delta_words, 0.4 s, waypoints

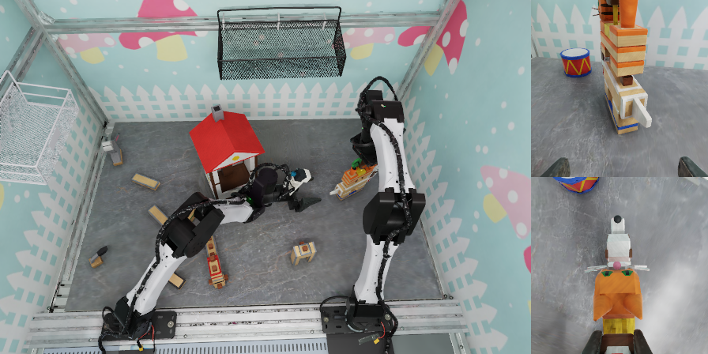R 321 799 535, 20 98 10, 49 -1 -87, 23. L 171 909 493, 97 15 20, 21 -3 -98, 77. Camera 986, 1 86 51, 100 -2 0

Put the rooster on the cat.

R right 3 down 4 tipaway 0 close 23 L up 1 ccw 1 open 1
